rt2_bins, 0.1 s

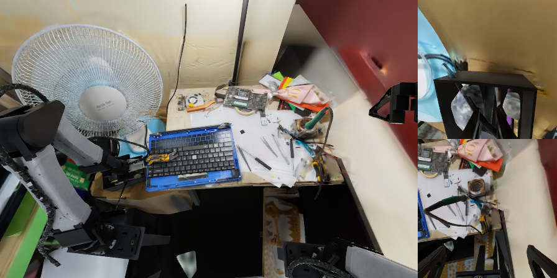R 272 -361 307, 47 -3 -88, -3 -100 1, 93. L 270 369 -147, 28 -6 -96, -91 -34 -24, 19. Camera 27 -15 590, 50 8 -86, 9 -100 -4

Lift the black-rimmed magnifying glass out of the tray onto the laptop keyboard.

0 128 128 128 128 128 128 0 128 128 128 128 128 128 198
